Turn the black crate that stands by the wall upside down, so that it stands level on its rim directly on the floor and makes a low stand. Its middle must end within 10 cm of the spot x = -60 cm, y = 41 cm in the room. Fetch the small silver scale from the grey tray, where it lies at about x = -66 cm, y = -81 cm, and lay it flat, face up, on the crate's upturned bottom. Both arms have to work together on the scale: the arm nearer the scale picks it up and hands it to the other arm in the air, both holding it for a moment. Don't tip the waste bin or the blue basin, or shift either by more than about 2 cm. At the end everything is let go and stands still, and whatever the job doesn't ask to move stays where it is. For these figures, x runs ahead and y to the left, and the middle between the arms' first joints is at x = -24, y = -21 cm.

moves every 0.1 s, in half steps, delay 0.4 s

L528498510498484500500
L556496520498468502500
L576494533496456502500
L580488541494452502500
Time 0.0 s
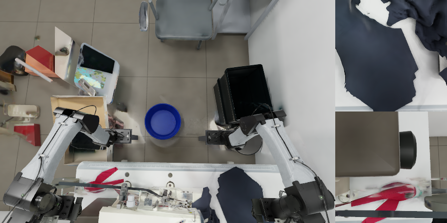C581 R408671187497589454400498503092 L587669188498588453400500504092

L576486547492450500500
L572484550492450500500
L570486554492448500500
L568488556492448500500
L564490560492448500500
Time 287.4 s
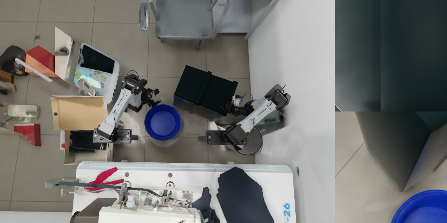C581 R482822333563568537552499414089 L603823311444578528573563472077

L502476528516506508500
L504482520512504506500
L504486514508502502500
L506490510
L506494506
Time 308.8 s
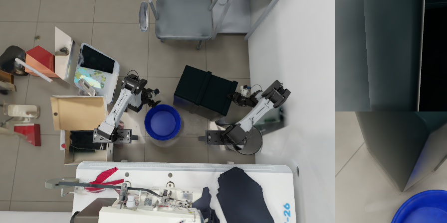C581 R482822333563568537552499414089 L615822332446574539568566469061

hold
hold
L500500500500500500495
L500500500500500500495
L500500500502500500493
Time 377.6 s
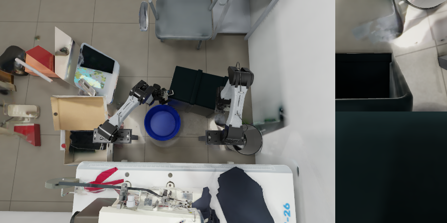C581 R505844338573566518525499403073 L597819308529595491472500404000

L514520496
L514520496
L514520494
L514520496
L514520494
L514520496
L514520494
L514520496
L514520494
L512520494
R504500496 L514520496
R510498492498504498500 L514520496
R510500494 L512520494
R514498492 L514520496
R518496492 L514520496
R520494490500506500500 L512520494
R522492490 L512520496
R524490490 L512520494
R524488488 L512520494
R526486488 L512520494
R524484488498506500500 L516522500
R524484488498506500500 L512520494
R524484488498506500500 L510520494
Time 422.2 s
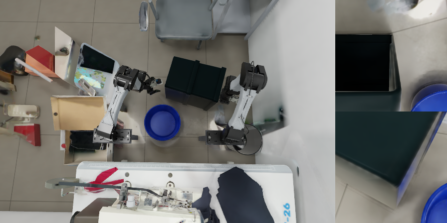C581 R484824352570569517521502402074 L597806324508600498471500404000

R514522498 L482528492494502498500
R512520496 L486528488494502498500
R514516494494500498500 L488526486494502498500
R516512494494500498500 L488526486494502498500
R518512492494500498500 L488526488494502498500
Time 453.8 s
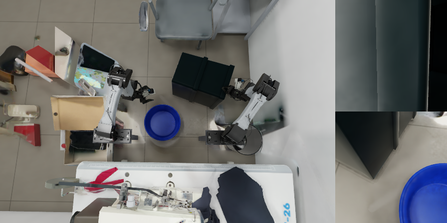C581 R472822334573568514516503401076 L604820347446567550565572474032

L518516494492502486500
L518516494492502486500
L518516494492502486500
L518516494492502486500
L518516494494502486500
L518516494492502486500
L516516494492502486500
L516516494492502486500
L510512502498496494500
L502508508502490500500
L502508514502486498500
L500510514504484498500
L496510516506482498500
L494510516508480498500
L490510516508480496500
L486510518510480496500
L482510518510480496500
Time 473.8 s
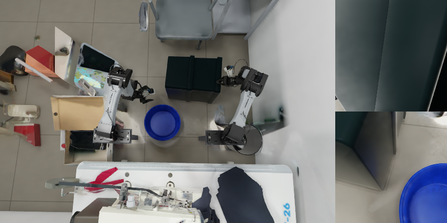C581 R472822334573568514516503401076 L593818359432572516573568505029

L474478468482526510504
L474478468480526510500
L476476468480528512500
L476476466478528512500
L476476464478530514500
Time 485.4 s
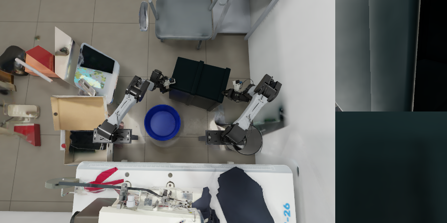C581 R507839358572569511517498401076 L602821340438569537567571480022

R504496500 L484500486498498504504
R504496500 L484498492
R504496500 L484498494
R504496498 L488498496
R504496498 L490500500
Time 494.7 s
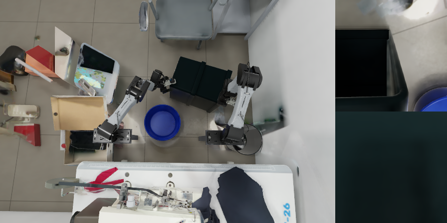C581 R508839358572568510515499401076 L597819322508600494465497406000

R514486500 L504510504
R514486500502504496500 L504510504
R514488500502504496500 L504510504
R514488500502504496500 L506510504
R514488500502504496500 L506510504
R514488500502504496500 L504510504
R514486500502504496500 L504510504
R514488500502504496500 L500496502
R514488500502504496500 L496482502500498502500
R514488500502504496500 L500478514
R514488500504504496500 L504474532
R514488500504504496500 L508472544506500502500
R512488500 L510480556512500500500
R510488500 L510486556514500500500
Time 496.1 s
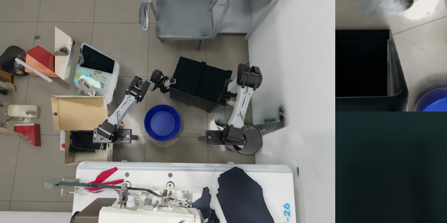C581 R508839358572568510516498401076 L597819321508599493465497406000

R508490502 L508492550514500500500
R506490502 L508496542512500500500
R506490502 L506500536510500500500
R504492502 L506504534510500500500
R504492502 L504508528508500500500
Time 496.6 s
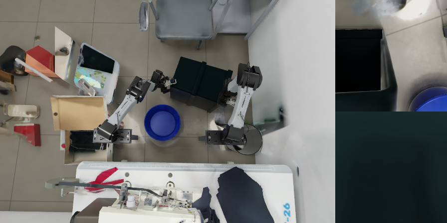C581 R509839357573568511515499401076 L597819321507599490465493407000

R504492502 L502512518506500500500
R504492502 L502510514
R504492504 L502510514
R504492504 L502510514
R504492504 L502510514
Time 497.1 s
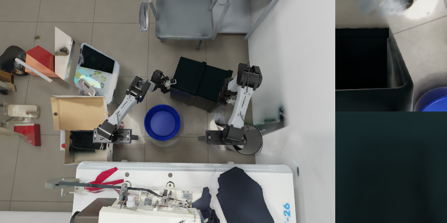C581 R509839357573567511515499401076 L597819324508599493465496406000

R504492504 L502510514
R504492504 L502510514
R504492504 L502510514
R504492504 L502510514
R504494504 L502508514
R504494504 L502508514
R504494504 L502510514
R504494504 L500510514
R504494504 L500510514
R516486500500504496495 L500508508506500502500
R530478494502508492495 L498508502506498504500
R542464496504510488495 L498510498
R552452498506514482495 L496510494
R560442502508516480495 L494510494
R564432506508518478495 L494510494
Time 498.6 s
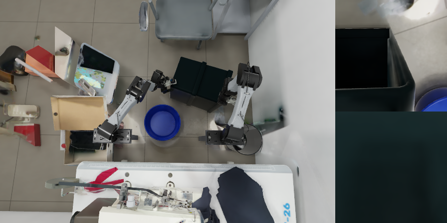C581 R510838357573567510514499401072 L597819324508599494465497406000

R556432514510514480495 L494508494
R552432522510512480495 L494508496498500506500
R550434522510510482495 L496508494498500506500
R550434522512508482495 L498508496500500506500
R552432520512508484495 L502506498500500506500
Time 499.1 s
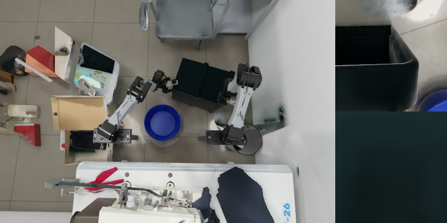C581 R513836355576564507510499400065 L598820324510599495465499406000

R550434516510508486495 L502506494500500508500
R548438516508506488495 L504506494500498508500
R544442518508504488495 L506506494500498508500
R540446520508502490495 L506506494500498506500
R534452520508500492495 L504506494500498506500
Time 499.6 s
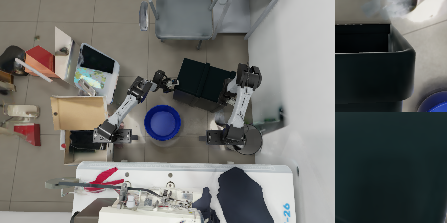C581 R516834355578562506507500400058 L598820323510599495465499406000

R530456522506498494495 L506506494500498506500
R528460524506496494495 L508506494
R524462526506494496495 L510506494
R522466524506492496495 L512504496
R514472528506490500495 L514502498
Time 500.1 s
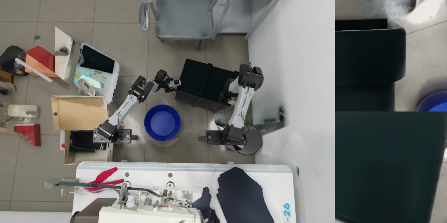C581 R520830353580560503503502400050 L600820323509599495465498406000

R506480530504488502495 L514502498
R484508526500482510495 L514502498
R452542528496474516495 L514502498
R436562528492468520495 L516502498
R436562530492468522495 L516502498
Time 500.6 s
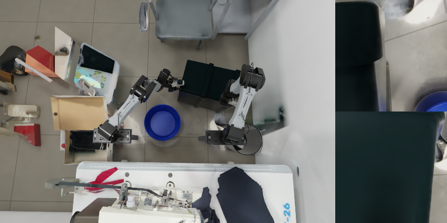C581 R529820351585553500495507400042 L601820321508600494466497406000

R442556534492468520495 L516502498
R448550536494468520495 L516502498502500500500
R450546538496466520495 L516502498
R448546540496466520495 L516502498
R448548542496464522495 L516502496
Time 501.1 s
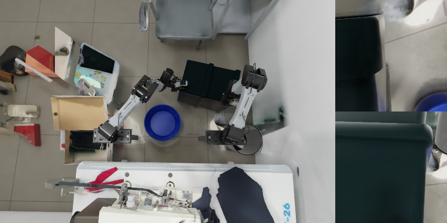C581 R533816349586550497492508401032 L603820321508600494466497406000

R444552544496464522495 L518502494500500498500
R444552544496464524495 L518502494
R444552544496464524495 L520502494500500496500
R446552546496464522495 L522502494
R446552546496462522495 L522502492500500494500
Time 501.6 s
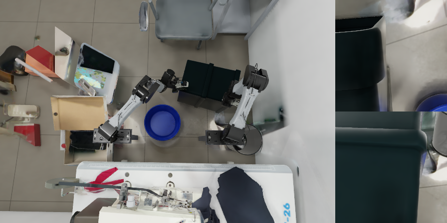C581 R535815346587550496491508401023 L605820320508600494465497406000

R444552546496462522495 L522504492
R444554546496462524495 L522502492498500494500
R444552548498464524495 L524502490498500494500
R446550548498464522495 L524502494498500494500
R444550548498462522495 L524502494
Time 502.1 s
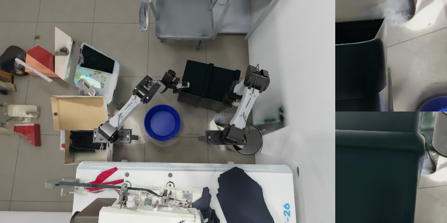C581 R536814345586551497491508401014 L607820320509599495465498406000

R444552548498462522495 L524502494
R444552548498462524500 L526502496498500494500
R444552548498462524500 L526502496498498494500
R444550550498462522500 L526502498500498494500
R444550550498462522509 L526502500500500494500
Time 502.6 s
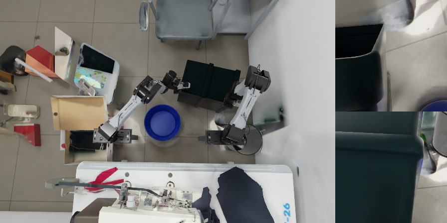C581 R537813344586552497492508401000 L609821319511599494465498406000

R444550550498462522500 L526502502500500494500
R444550550498462522500 L526502502500500494500
R446548552498464522500 L528502502500500492500
R444548552498462522500 L530502504502500492500
R444548552498462522500 L530502506502500492500
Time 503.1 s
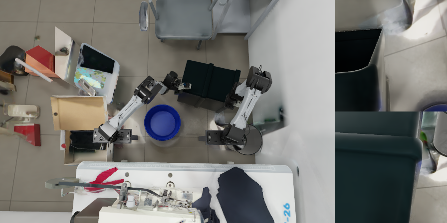C581 R538813343585553499493509401000 L611821317512599492465497406000

R444550552498462522500 L530502504502500494500
R444550552500462522500 L530502504500500494500
R444550552500462522500 L530500506502500492500
R444548552500462522500 L530500506502500492500
R446548554500462520500 L530502504500500492500
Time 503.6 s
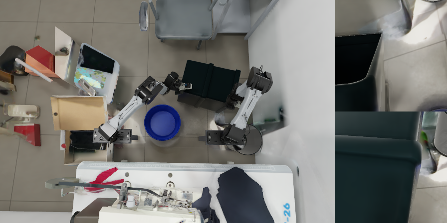C581 R540812342584554499494509401000 L613821316515599491465497406000

R446546556500462520500 L530502502500500494500
R444548554498462520500 L530502504500500494500
R444548556498462520500 L528500504500500494500
R442548556498462520500 L526500506500500494500
R442548556500462520500 L522502504
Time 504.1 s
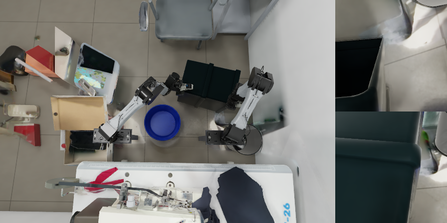C581 R541812342584554501494510401000 L615822316517598491465497406000

R440548556500464520500 L522502504
R440550556498464520500 L520502504
R438550556498464520500 L518500506
R438552556498464520500 L518500508
R444550550500466520500 L518500508
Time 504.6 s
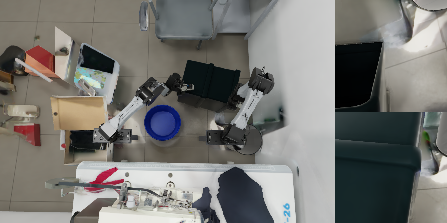C581 R542811341584554501495510401000 L617822315518598490465497406000

R450544546500472518500 L514500506
R460540532502478516500 L508500502
R472534516502486512500
R482530504502492508500
R486526496500496506500
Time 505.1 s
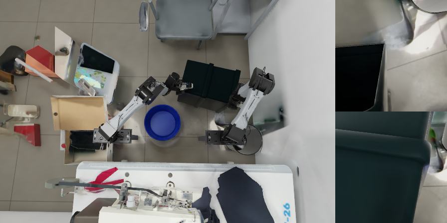C581 R539813345582557507502509400000 L618822316519598491465498406000

R490524492
R492520490
R496512492
R500504496
R502498498
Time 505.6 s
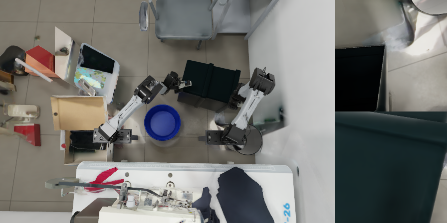C581 R536815349579560514509511401000 L619822316520598491465498406000

R504496500
R504496500
R502496500
R502496500
R502496500
R502496500
R502496500
R502496500
R474492492500500500518 L522492490502500502500
R446486486500500500518 L542484478
R448482490500500500510 L540484480502498504500
R456450512506500496519 L538486502508492516500
R464424524512502490519 L540490526514486528500
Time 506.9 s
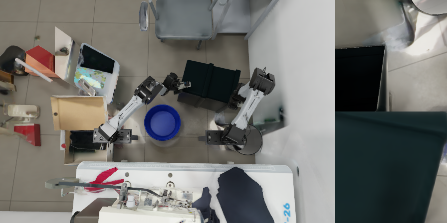C581 R535818348577562513509510401000 L619822316520598491465498406000

R478422528514502490509 L536488540516486526500
R468434522512502492517 L538494556520486526500
R454444510510502494517 L530500562520484532500
R464450510508504494508 L520502558520486528500
R458454512508502494513 L516510560518488524500
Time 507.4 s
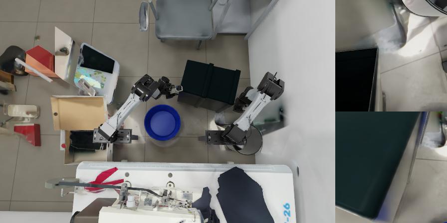C581 R519821341575565511511505401036 L628822311511599490463494407000

R454452514510500494512 L502514560512488524500
R466454516508500494506 L498514554510490518500
R458460516508500494508 L502508564512494510500
R452464514508498494508 L500508572508496508500
R462464516508500496500 L498508560506498506500
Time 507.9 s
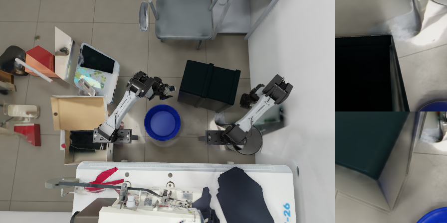C581 R507818338575565512512505401062 L635822320495600497469495405000

R458472516506498498500 L492508568506498504500
R452476514506496498500 L490508572504500506500
R462476516506498496500 L490508562504500504500
R458482516504496496500 L488504544506500504500
R462486514504496498500 L484502522
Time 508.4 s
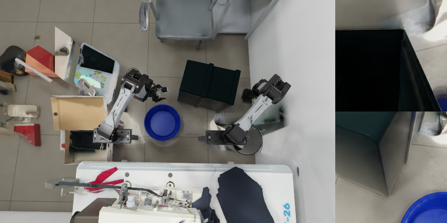C581 R495818335574566513515502401072 L639825330490600499472497404000

R458492508 L484502512
R472490508 L484502512
R476492504502500498500 L484502512
R478496498 L486502512
R476498498500498500500 L488500512
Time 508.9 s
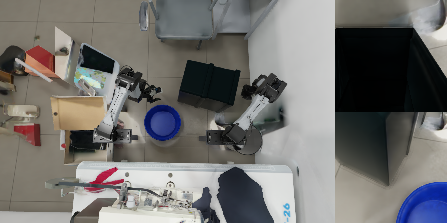C581 R484819335573566515520500402072 L640826337490599500473497404000

R478500496 L490500508
R482502494498500500500 L494500506
R482502494
R482504492498500500500
R482504492
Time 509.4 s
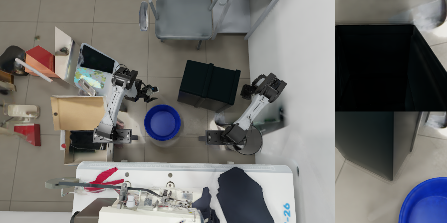C581 R479819336573566517522501402072 L638826338488599501472498404000

R484506488496500500500
R490506488
R494504486
R496502488
R498502488
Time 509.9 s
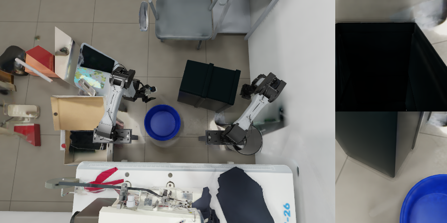C581 R476819336573566518523501403072 L638826339488599501472498404000

R498502490
R498502490
R498502492
R498502494
R498502496
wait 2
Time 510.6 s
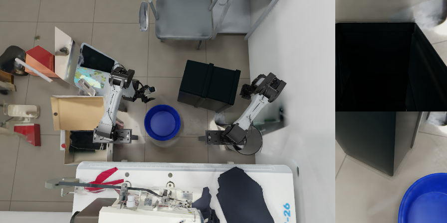C581 R475819335573567517523500403072 L638826339488599501472498404000

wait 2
L498500526
L496500554
L490498562
L488498554
L484498528
L482500510
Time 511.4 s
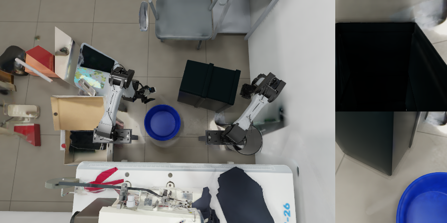C581 R475820335573567517523499403072 L638826341487599501473497404000

L478498502
L472496500
L470492498
L470488500
L466480508
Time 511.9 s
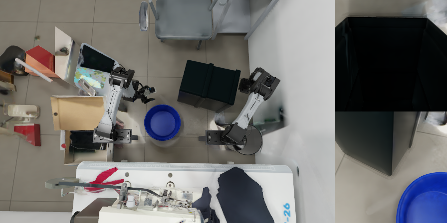C581 R475820335573567517523499403072 L635826350488599502474498404000

L464474516
L466466526
L472460532508500500500
L478456534508502500500
L472456536508500502500
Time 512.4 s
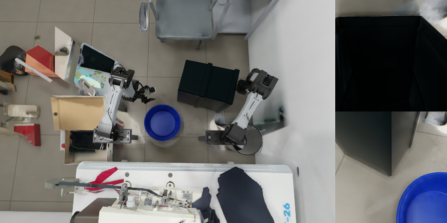C581 R475820335573567517523499403072 L630828347488599498472494404000

L464460538508498502500
L458462540510498504500
L452464540510498506500
L444466542510498510500
L436468544510496512500
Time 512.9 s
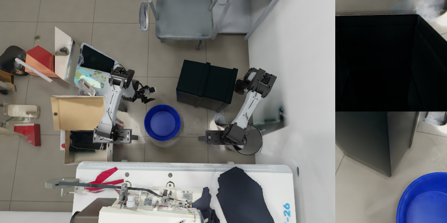C581 R475820335573567517523499403072 L627827347491599496471493405000

L430470546512496514500
L424472543512494516500
L420474543512494516500
L418476541512494518500
L416478539512496518500
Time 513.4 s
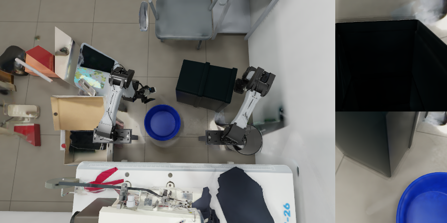C581 R475820335573567517523499403072 L627826347495600495469494405000

L414480537512496520500
L414480535510496520500
L412482535510496522500
L408484535510496522500
L414484531510496522500
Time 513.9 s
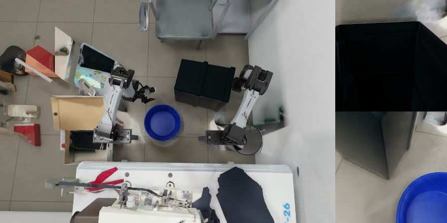C581 R475820335573567517523499403072 L623824350498600495470495405000

L422484527510496524500
L428486524510496524500
L432486524510496524500
L442486520510494524500
L450486518510496524500
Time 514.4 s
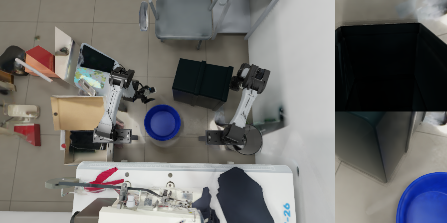C581 R475820335573567517523499403072 L620824352499600496470496405000

L456486516510494522500
L456486516510494524500
L460486516510494522500
L466486514510496522500
L472488512510496520500
L478488510508496520500
L480488510508496518500
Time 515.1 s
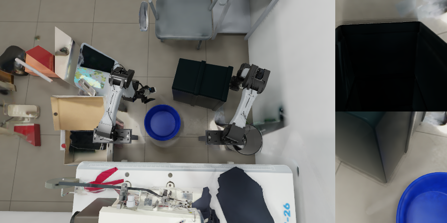C581 R475820335573567517523499403072 L619824352498600496470496405000

L482488512508496514500
L482488512508496512500
L482488512506496512500
L482488510506496512500
L482488512506496512500
